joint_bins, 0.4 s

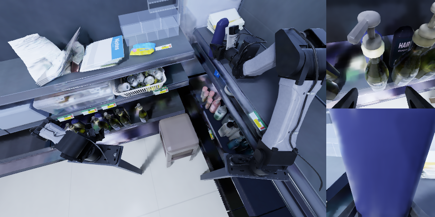R joints 3 128 65 58 -27 -3, 567 -204 637, 87 50 -7, 50 -87 1, 57. L joints 71 202 78 79 51 37, 222 548 179, 88 14 -45, 17 -99 3, 69. Camera -84 -1 1078, 49 8 -87, 8 -100 -5

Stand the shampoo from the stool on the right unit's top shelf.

123 142 157 116 149 129 46 128 128 127 129 128 128 193
